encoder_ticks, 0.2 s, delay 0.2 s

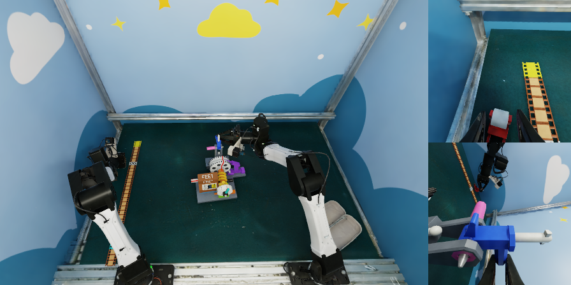R joints 23 140 100 36 -67 -84, 510 31 174, 8 100 -4, 20 2 98, 12. L joints 28 124 68 23 18 14, 510 515 43, 84 8 -53, 9 -100 -1, 36. Camera -112 78 906, 63 -3 -78, -2 -100 2
2310,3640,3183,2454,1284,1096,12,2372,3464,2825,2313,2253,2212,36

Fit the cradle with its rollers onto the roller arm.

2313,3623,3166,2446,1311,1069,0,2372,3466,2829,2313,2252,2212,32
